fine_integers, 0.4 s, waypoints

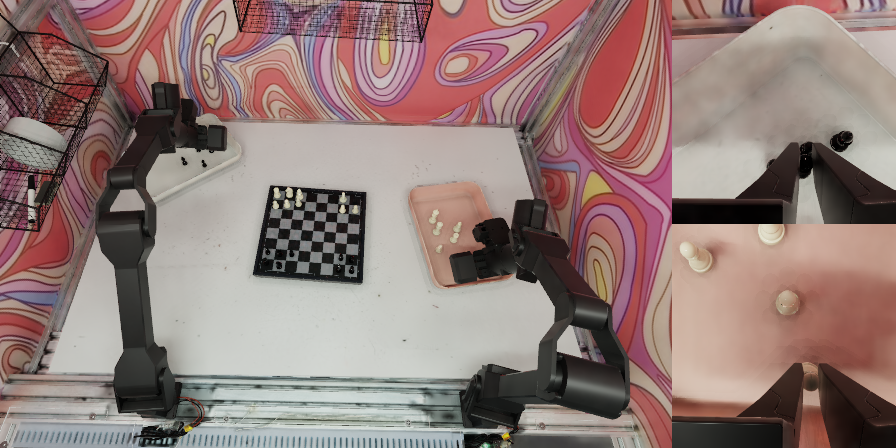R 292 -346 43, 35 8 -93, 23 -97 0, 6. L 628 348 55, 62 -3 -78, -5 -100 0, 5. Camera -92 -19 848, 51 0 -86, 3 -100 2
29246,-34632,4346,-30326,-3505,-5571,598,62763,34806,5474,29515,-743,10372,501

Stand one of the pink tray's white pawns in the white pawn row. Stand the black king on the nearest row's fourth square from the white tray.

29246,-34632,7346,-30321,-3410,-5565,0,62763,34806,8674,29460,-815,10456,0
